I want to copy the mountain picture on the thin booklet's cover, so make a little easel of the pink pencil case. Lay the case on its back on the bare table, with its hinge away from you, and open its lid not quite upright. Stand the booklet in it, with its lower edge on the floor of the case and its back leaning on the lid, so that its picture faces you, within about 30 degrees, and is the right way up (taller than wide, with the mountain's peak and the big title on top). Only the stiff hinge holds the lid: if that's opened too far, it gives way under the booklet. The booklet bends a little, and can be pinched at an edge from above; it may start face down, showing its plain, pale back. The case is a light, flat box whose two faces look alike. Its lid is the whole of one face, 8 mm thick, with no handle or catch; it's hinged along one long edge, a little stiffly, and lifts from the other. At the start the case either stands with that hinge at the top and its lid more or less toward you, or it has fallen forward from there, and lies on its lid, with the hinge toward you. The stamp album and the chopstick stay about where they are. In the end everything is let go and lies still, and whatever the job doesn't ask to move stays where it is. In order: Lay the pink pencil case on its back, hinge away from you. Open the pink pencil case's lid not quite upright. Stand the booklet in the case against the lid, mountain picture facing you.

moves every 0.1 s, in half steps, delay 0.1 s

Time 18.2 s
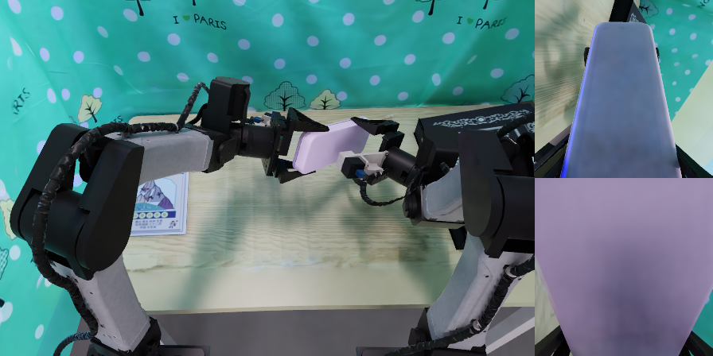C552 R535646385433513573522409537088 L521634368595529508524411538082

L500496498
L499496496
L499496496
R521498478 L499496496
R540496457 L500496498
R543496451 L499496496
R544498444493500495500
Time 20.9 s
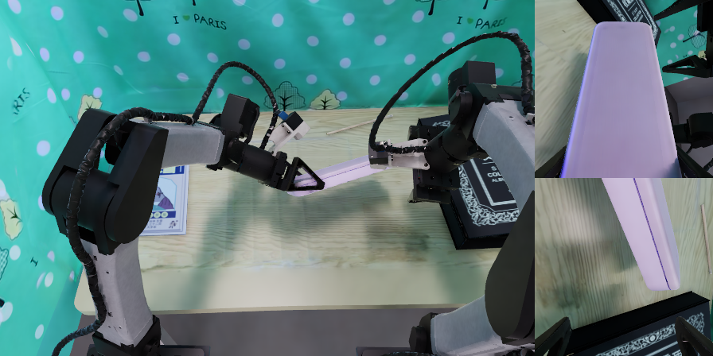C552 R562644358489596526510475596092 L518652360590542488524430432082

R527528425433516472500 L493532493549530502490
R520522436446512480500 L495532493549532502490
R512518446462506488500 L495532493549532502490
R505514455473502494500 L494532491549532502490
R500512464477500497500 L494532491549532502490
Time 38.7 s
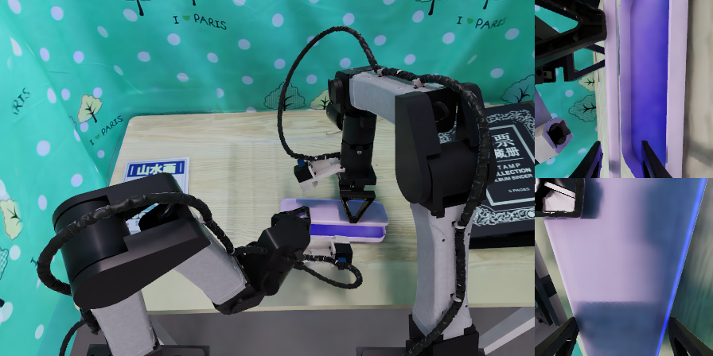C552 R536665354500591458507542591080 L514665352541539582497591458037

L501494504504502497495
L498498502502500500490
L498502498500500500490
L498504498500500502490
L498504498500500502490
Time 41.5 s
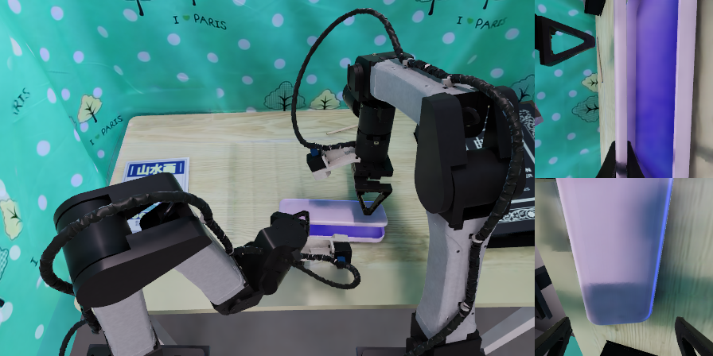C552 R543656356500596471507528596092 L514664352542537583498592460007

R575444498536494496500
R575448498536494496500
R575446498538494498500 L501496504488500502500
R574444496540496498500 L501492506476500502500
R564450498538496498500 L499490506470500501500
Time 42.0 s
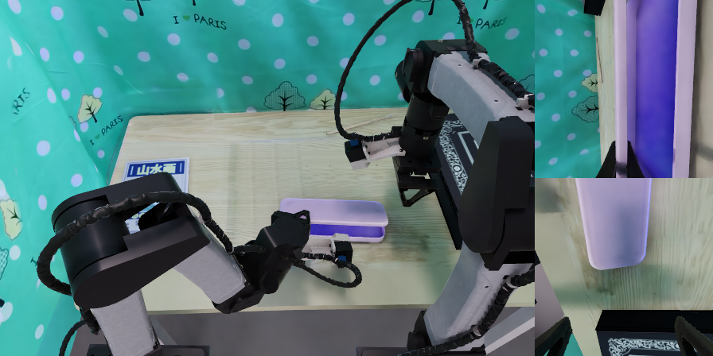C552 R558645355501600493508507599092 L514664352542539582497591458007

R556452497535504501500 L497490509462498500500
R548454496531512503500 L497490509455498499500
R536460496526526508500 L498490511449498498500
R521462495521536515500 L497490509447498496500
R509464494517542520500 L497492507445498497500
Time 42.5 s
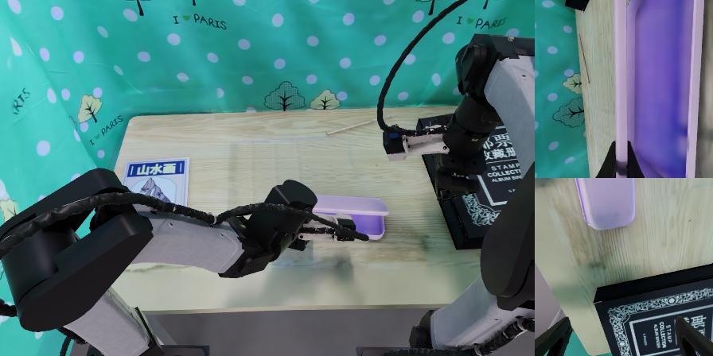C552 R570636353501599510518490598092 L514660356540558571494579439007

R507464495516548522500 L499492504445498497500
R505458493516550522500 L498492502443498497500
R505452495518552524500 L501494504443498497500
R505448495520554523500 L505498505443498497500
R507448495520554523500 L505500505443498497500
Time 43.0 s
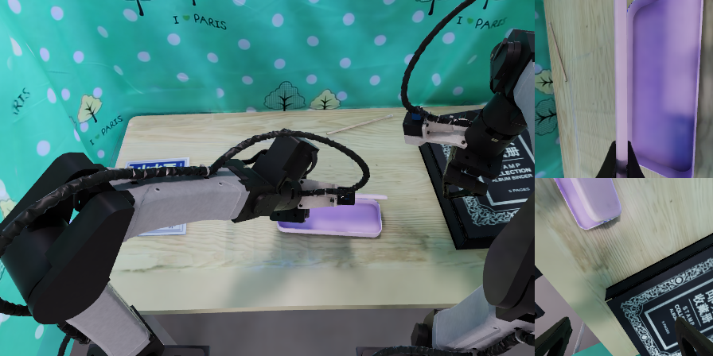C552 R574631350495599516547488588092 L514657360538578550494556417007

R502460498515538518500 L506502497459498494500
R500462500515536516500 L505502495461498494500
R498464502515534516500 L505502495463498494500
R502462502514534514500 L509500503463498496500
R501464504516526510500 L506500501473498494500
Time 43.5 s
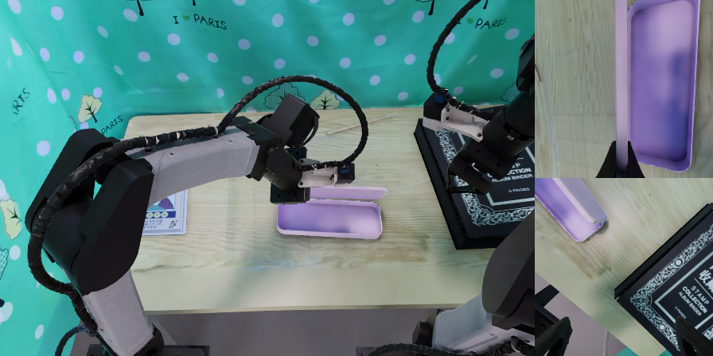C552 R576627349491597521568490573092 L514656362537588529494534406007

R499466504516522510500 L505502495483498495500
R498468502514522510500 L505502491489498496500
R502466502514526512500 L505500495493498495500
R503464504516528512500 L506500499495498495500
R499468504516522510500 L506500499495498495500
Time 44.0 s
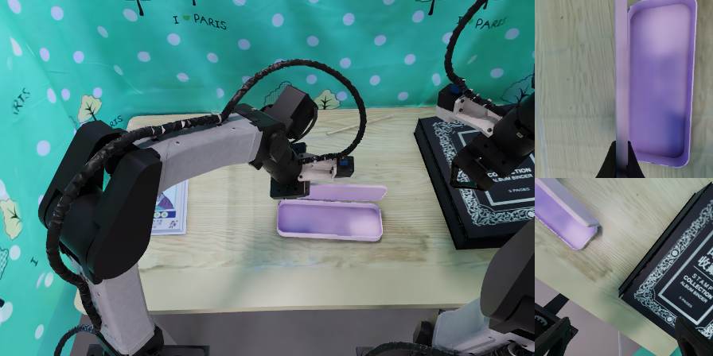C552 R578624348490596525578492562092 L514656362537590522494526404007

R497472507515514506500 L506500501
R495476509513508504500 L505500503
R495478509512504502500 L505498505
R495480509512504502500 L503496506
R497480509512502502500 L503496506
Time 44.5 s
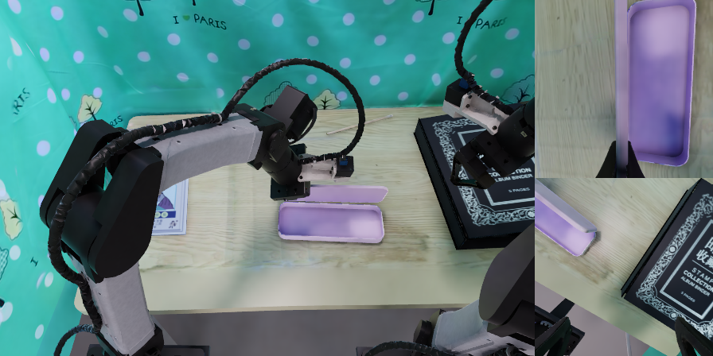C552 R578622347489596527582493556092 L514657361538590520495524403007

R497482509510502500500 L503496506
R500486510508502499500 L503496506
R501492508 L503496506
R501498506 L503496506
L503496506
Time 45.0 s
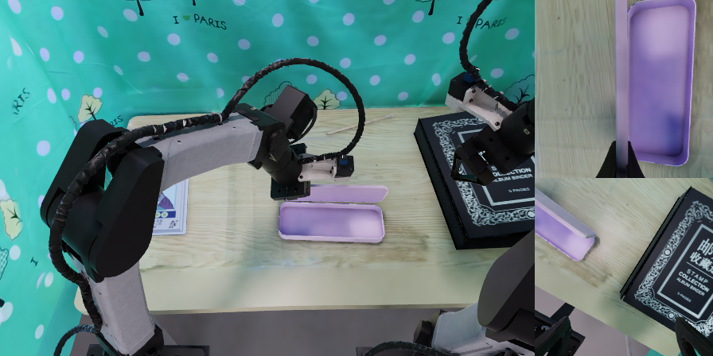C552 R577620348489594531583491554092 L514657361538590520496523403007

L503496504
L503498504
hold
hold
R505490495503514506500 L500498502502500500533
R513480492506530511500 L500498502502500500533
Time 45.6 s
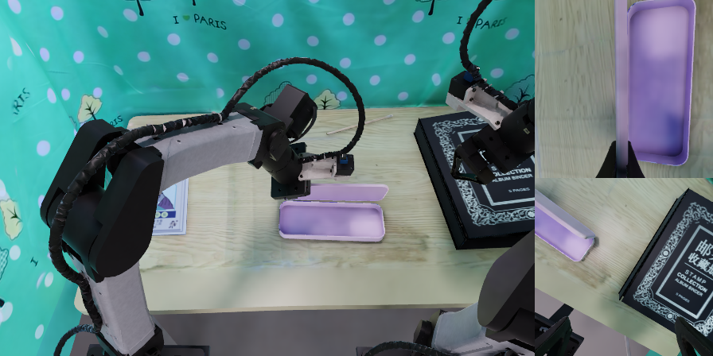C552 R578620348490594532584491554092 L514657362539590521496524403013

R515472490507540517500 L487474494500500502521
R517466489509546519500 L473450484
R509476491504534515500 L473450482
R506480489503536518500 L451446485497500505500
R508478489503540520500 L432452491495500507500
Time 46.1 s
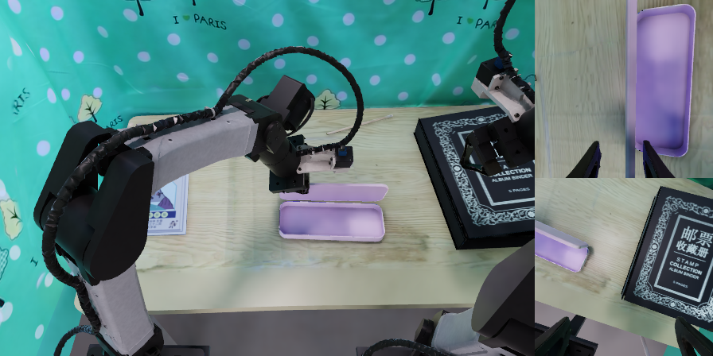C552 R581615347491591540594494534092 L513651363540589522498526403040

R508484489503532518500 L411474502492500511500
R503488491502520512500 L404490507490500516500
R497496494499510508500 L408500508488504516500
R495500497497504505500 L412506508486506516500
R497500496 L414514509484506517500
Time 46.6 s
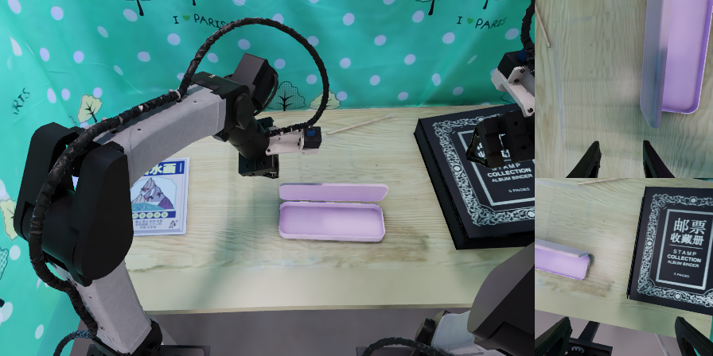C552 R582612346492590543598500519092 L497646369534591523502524403040

R497502496 L414526509482506517500
R497504496 L437528496482506515500
R498504498 L437526496482506513500
R500504500 L433522500482506515500
L422522508482506515500
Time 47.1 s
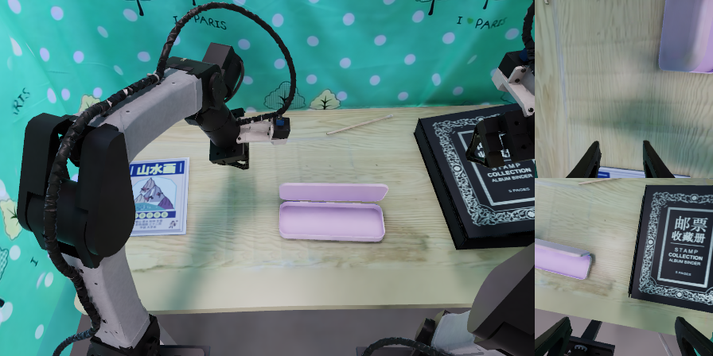C552 R582612346491590542598501518092 L483648376527594520502520402040

L435522500484504513500
L435524496482506515500
L431524497482506515500
L420524509480504517500
L431522499482502515500
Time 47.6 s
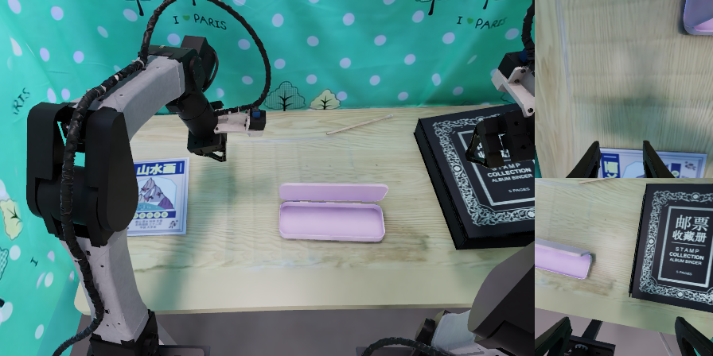C552 R582612346491590542598502518092 L471650383523596517503516401040

L431522497482504517500
L430524493480506517500
L419524503478504518500
L432524494480502515500
L430524491478502516500
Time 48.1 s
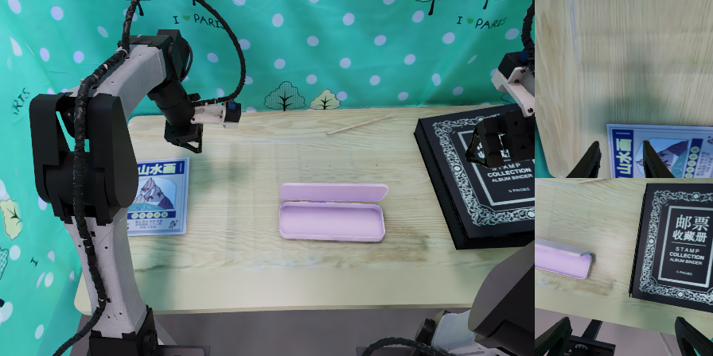C552 R582612346491590542598502518092 L457652391516598515505514401040

L432524491478504516500
L423524502476504516500
L436522492478504514500
L433526486476502514500
L438528481476504512500
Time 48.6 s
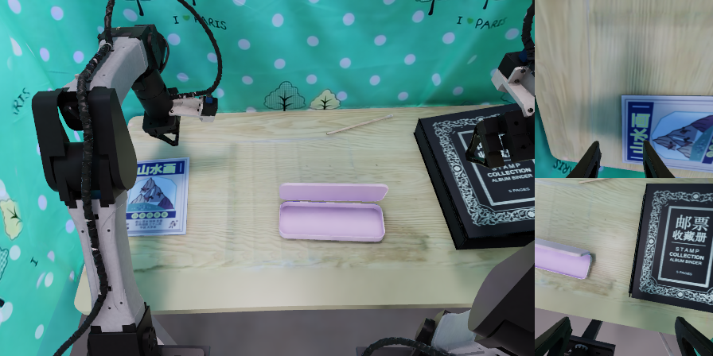C552 R582612346491590542598502518092 L443655397509599512507511401040

L438528490476504512500
L443530485477504510500
L456532475477504508500
L469532468479506507500
L477532469481506505500
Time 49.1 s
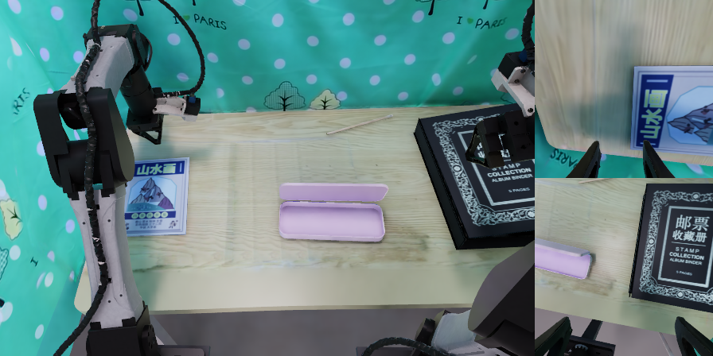C552 R582612346491590542598502518092 L433658402504600508508508401040

L480532473483506505500
L480530475482504503500
L480526477485504504500
L482524478485504504500
L484524476484504502500
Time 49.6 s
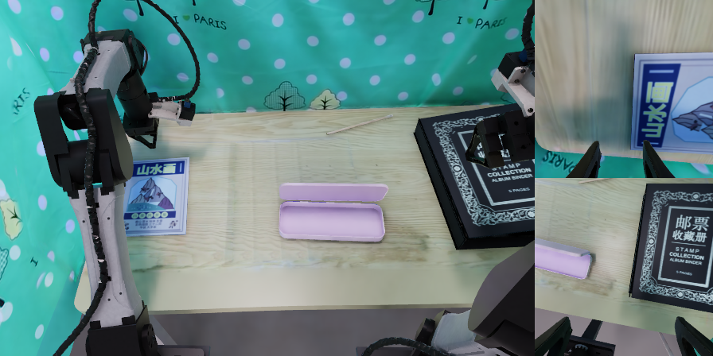C552 R582612346491590542598502518092 L429661402502600506507506400040

L484524478486504502500
L490522475484504502500
L494518475486504502500
L498516474486504502500
L500514472486504502500
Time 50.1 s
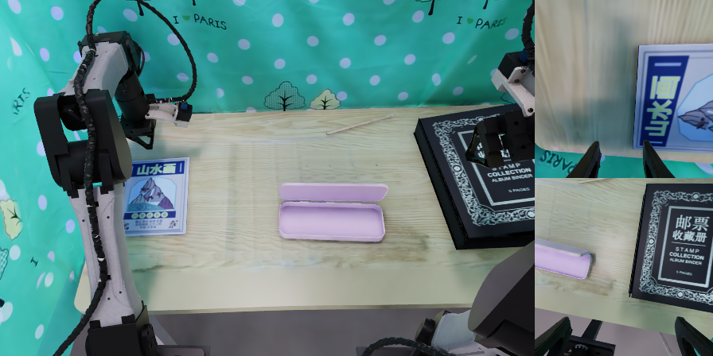C552 R582612346491590542598502518092 L427663402502600506508505400040

L500516472486504502500
L500516472486504502500
L500514472486504500500
L500512476488502500500
L501510482490502500500
L502508488494500499500
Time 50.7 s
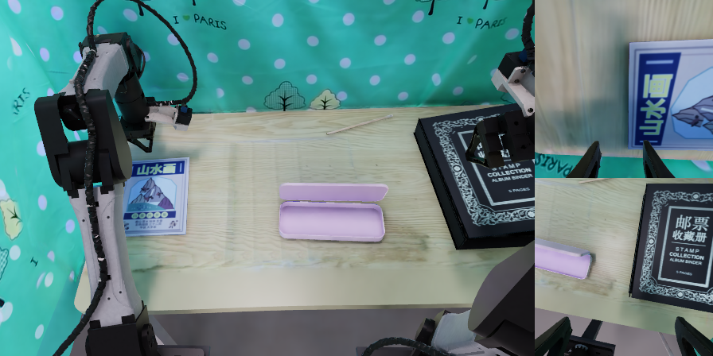C552 R582612346491590542598502518092 L427664400501600502506502400040

L501506492
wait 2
L501498504
L501496504
L501498504
L501498504
L501496504
L501498504
L501496504
L501498504
L500498502
L501498504
L500498502
L500498502
L500510502502498500500
L500522502502494500500
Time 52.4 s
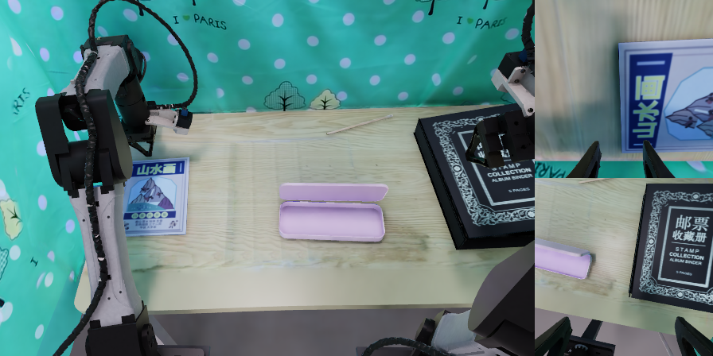C552 R582612346491590542598502518092 L427665399501600499506499400040

L502532500500494500500
L502534498500494500500
L500522502
L500522502
L500520502
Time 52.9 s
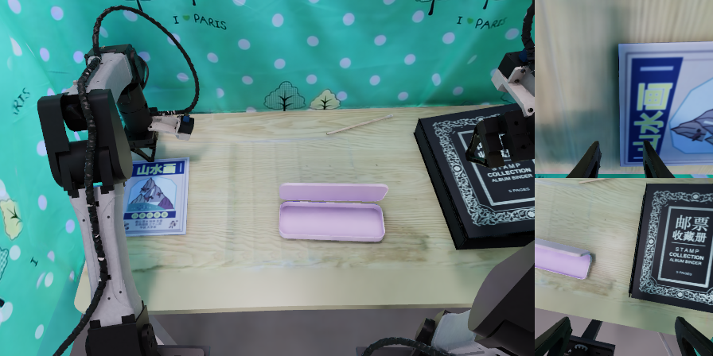C552 R582612346491590542598502518092 L427669399501600499508499400040

L502524498
L502524498
L502524500
L502524500
L502522498
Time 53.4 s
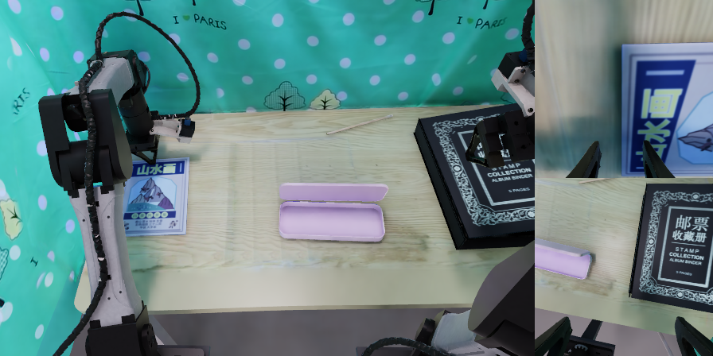C552 R582612346491590542598502518092 L427673399501600500508500400040

L502518498
L502512498
L501512496
L501512496
L501512494
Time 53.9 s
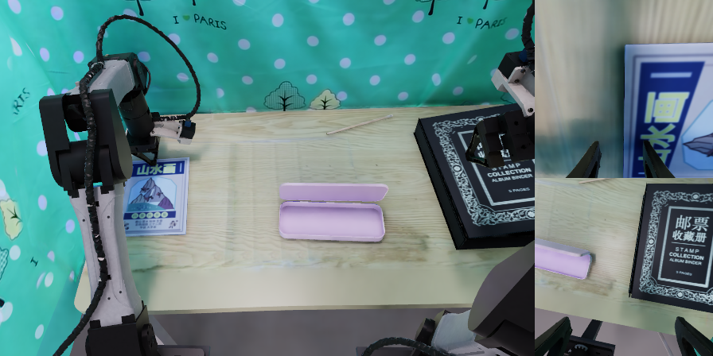C552 R582612346491590542598502518092 L427674399501600501508500400040

L501510496
L501508496
L501508496
L501506496
L501506496
L501506496
L501506496
L501506496498500500460
L501506496498500500460
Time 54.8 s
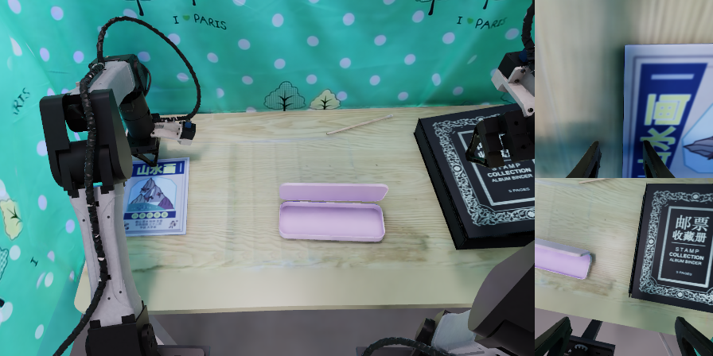C552 R582612346491590542598502518092 L427674398501600499509499400029

L499504508504500501482
L501506504502500500493
L501504504500500500493
L501504504500500500493
L501504504
L501504504
L501504504
L501504504
L501504504
L501504504
L501504504
L501504504
L501492504502500502493
L500480502504500501493
L501442492511500502493
L503404481515500504493
L505368467521500505493
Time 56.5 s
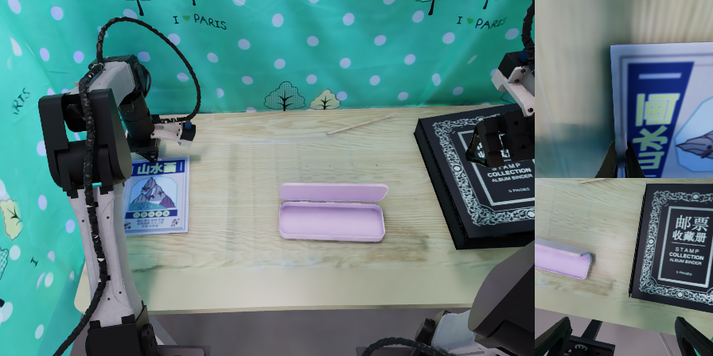C552 R582612346491590542598502518092 L427674397501600499509499400008

L503338465527500506493
L501362478525502506493
L501364467525502506493
L502370451523502506493
L504364424523502506493
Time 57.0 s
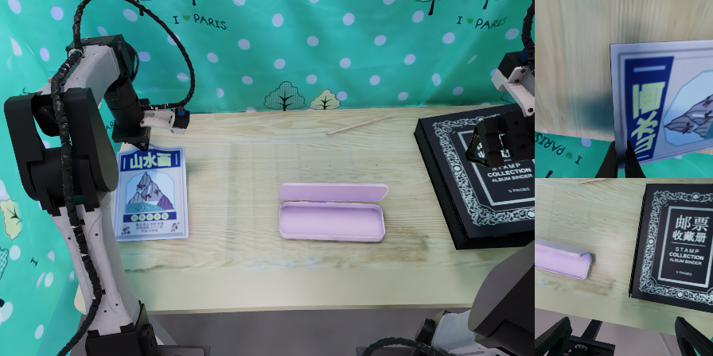C552 R582612346491590542598502518092 L428655390500600509509509401008

L505346414530502507493
L505348402532502509493
L503362392530502507493
L505378388528502508493
L506388386528502508493
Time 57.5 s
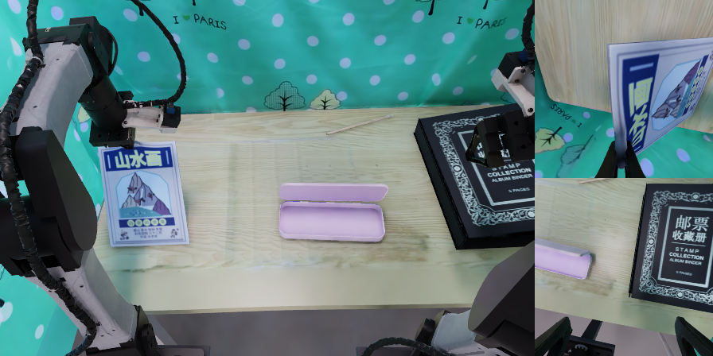C552 R582612346491590542598502518092 L430633372498597523509523403008

L518404398526504508493
L526416411523504506493
L528432431519504505493
L541444439519506505493
L551448441521506505493
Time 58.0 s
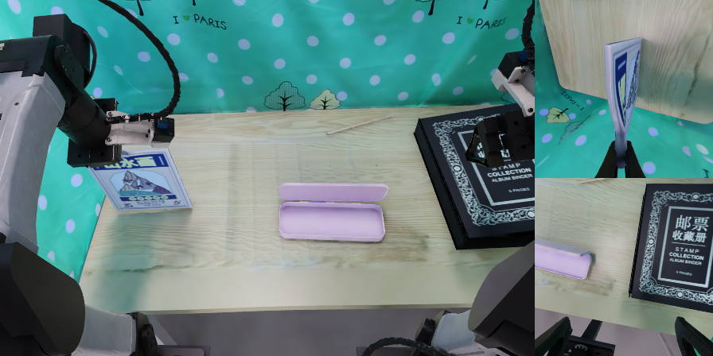C552 R582612346491590542598502518092 L434620354497594534507534406008

L550450448521504503493
L556452455523502503493
L561458464523500503493
L566464467522502501493
L565466478524498500493
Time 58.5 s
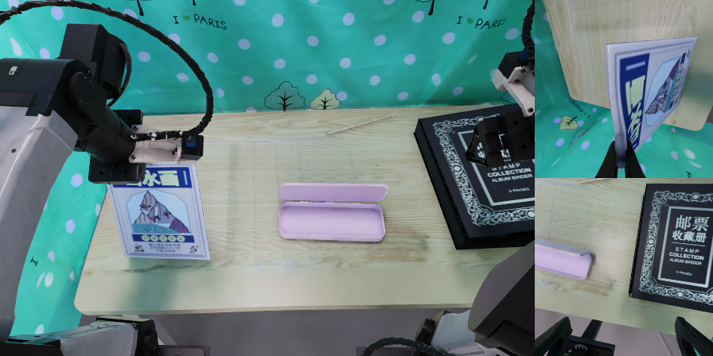C552 R582612346491590542598502518092 L448616345500591540499540409008

L565466486526496498493
L571468491526496498493
L548466498526492496493
L550466506528490496493
L556468511527490494493
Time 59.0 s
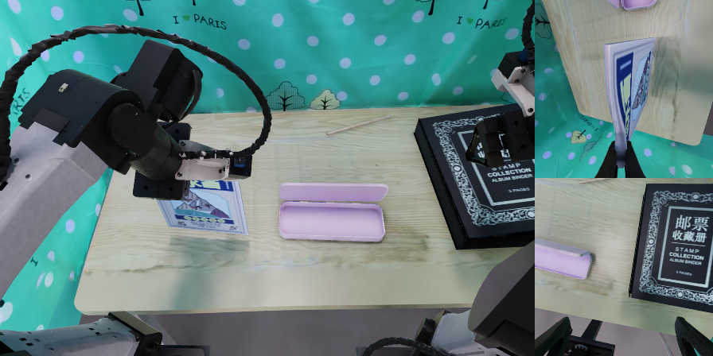C552 R582612346491590542598502518092 L464616340502589545493545411008

L575468512527494494493
L557466515525492492493
L556462520527490492493
L564456522531490489493
L582452521533492489493
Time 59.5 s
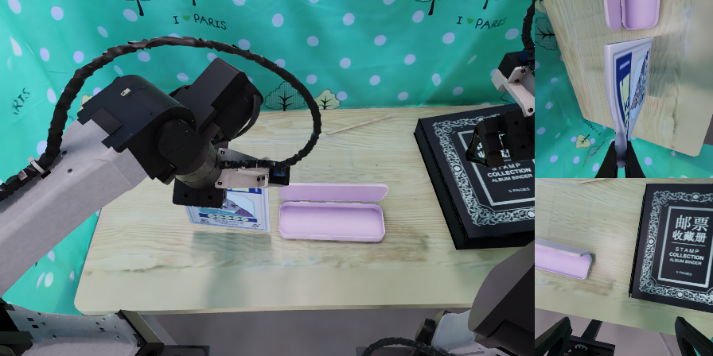C552 R582612346491590542598502518092 L477618339500588548491548412008

L566450522528492485493
L565448526528490483493
L571448527528492483493
L589450526528494483493
L571452525524494484493
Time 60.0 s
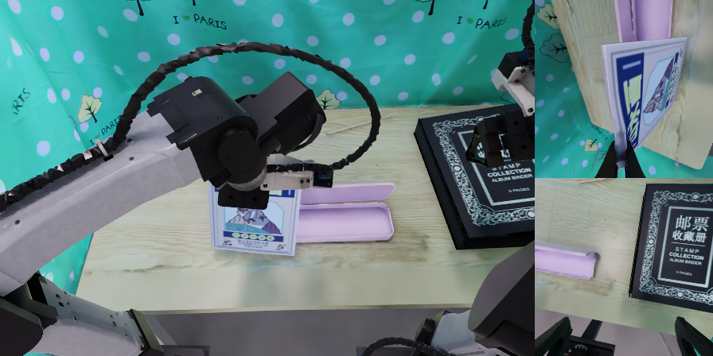C552 R582612346491590542598502518092 L491619341499585553491552415008

L567450528524494484493
L569448530524494484493
L588448531524496484493
L569452524522496486493
L565454526520494487493
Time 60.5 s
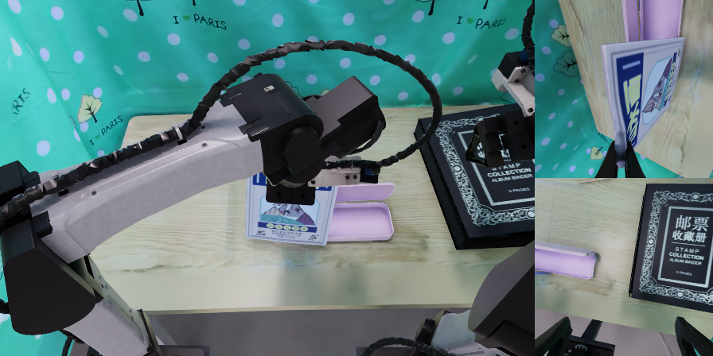C552 R582612346491590542598502518092 L507620344499583556491555417008

L561450525520494487493
L565448526520496487493
L545454517519498489493
L533454515517498489493
L529452516515498490493
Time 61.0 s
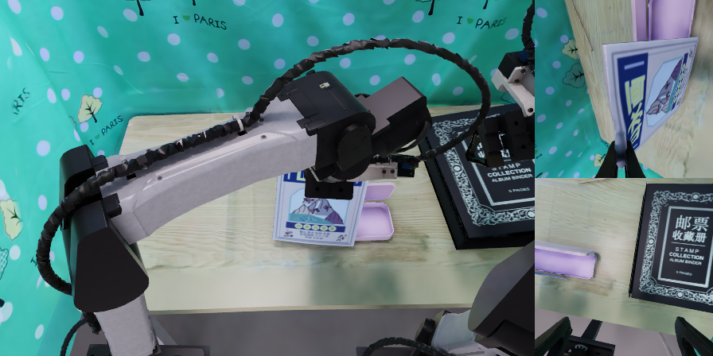C552 R582612346491590542598502518092 L518620347500582558493558419008

L533450519517498489493
L531454515515498490493
L524456510515498492493
L522454511513498492493
L520452511515498492493
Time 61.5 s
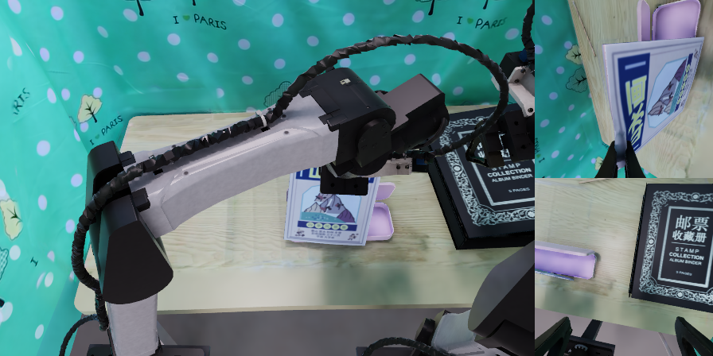C552 R582612346491590542598502518092 L523620349500581558494558419008

L520454511515498492493
L515456508513498492493
L513454508513498492493
L509454507513498492493
L505454505513500492493
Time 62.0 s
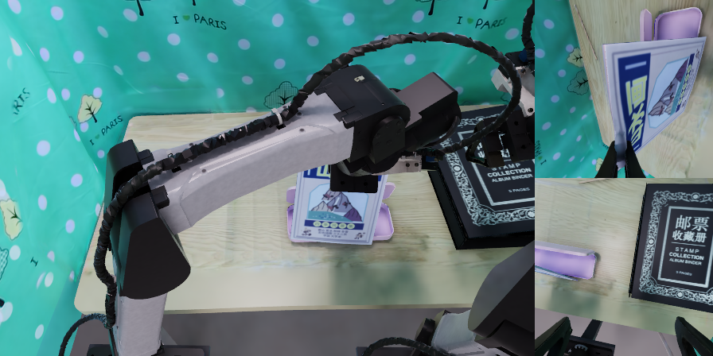C552 R582612346491590542598502518092 L526620350500581559494559419008

L503454506513500492493
L503454506513500492493
L503454506513500492493
L503458504513500492493
L500468502509500494493
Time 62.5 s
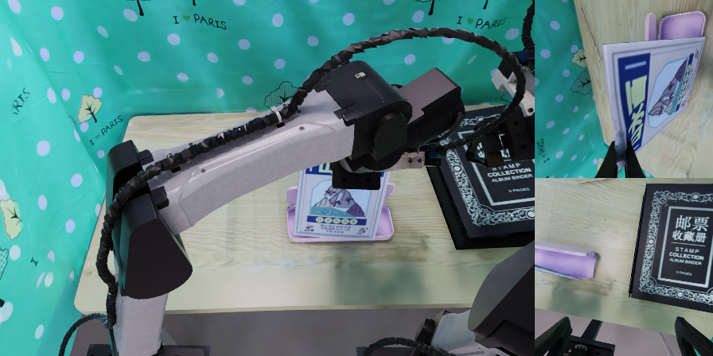C552 R582612346491590542598502518092 L527618350501580560495560420008

L498478502507500495493
L496480503505500495493
L498482500503500495493
L500488500
L502494500
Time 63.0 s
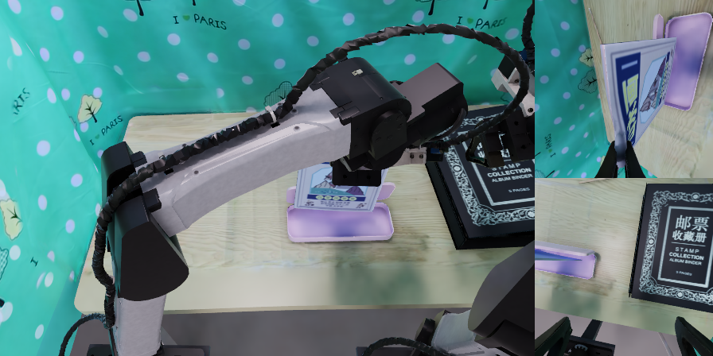C552 R582612346491590542598502518092 L527615350502577563496563423008

hold
hold
hold
hold
hold
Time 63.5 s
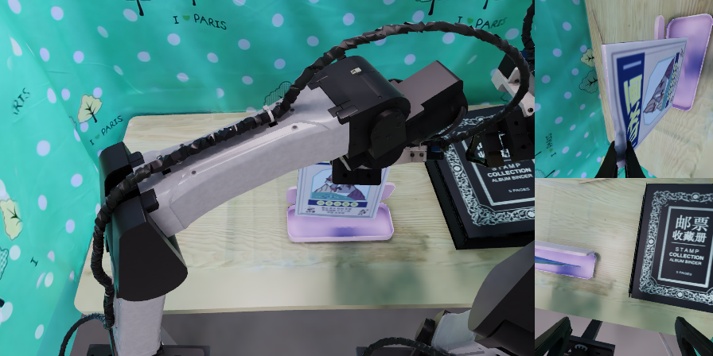C552 R582612346491590542598502518092 L527615350502577563496564423008

hold
hold
hold
hold
hold
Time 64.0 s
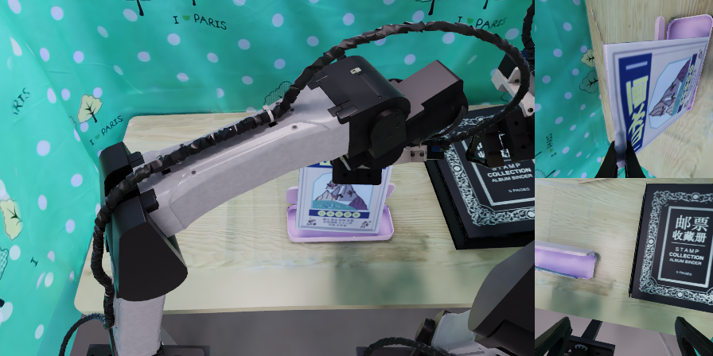C552 R582612346491590542598502518092 L527615350502577564496564423008

hold
hold
hold
hold
hold
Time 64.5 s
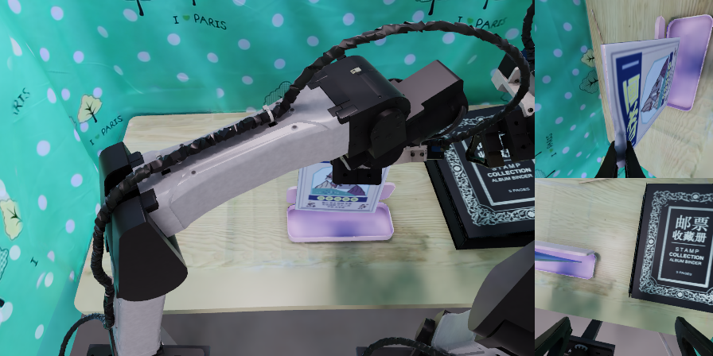C552 R582612346491590542598502518092 L527615350502577564496564423008

hold
hold
hold
hold
hold
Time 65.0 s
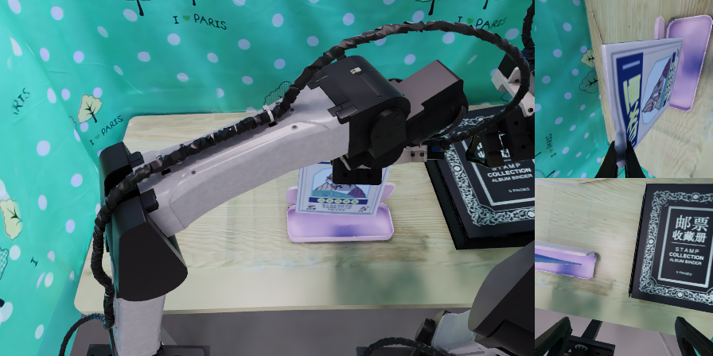C552 R582612346491590542598502518092 L527615350503577563496563423008

hold
hold
hold
hold
hold
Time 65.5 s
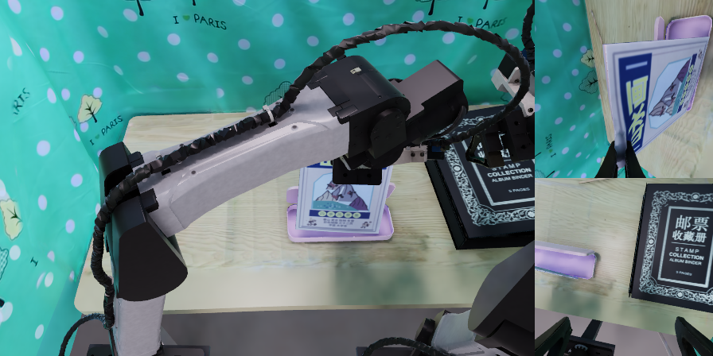C552 R582612346491590542598502518092 L527615350503577563496563423008

hold
hold
hold
hold
hold
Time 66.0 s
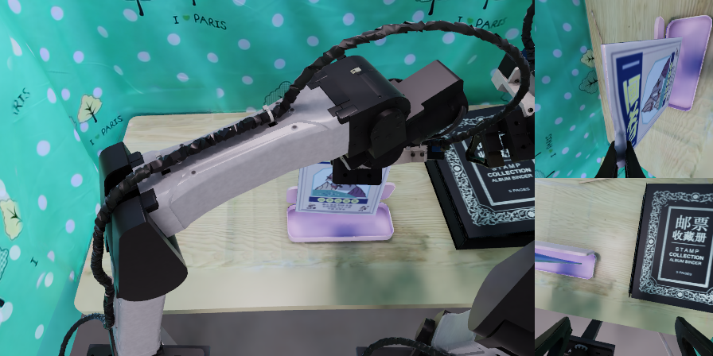C552 R582612346491590542598502518092 L527615350503577563496563423008

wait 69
L505512495500496500493
L511522490500494500493
L516530483500492500493
L515540481500490500493
L510542476498490502493
L506542473497490505493
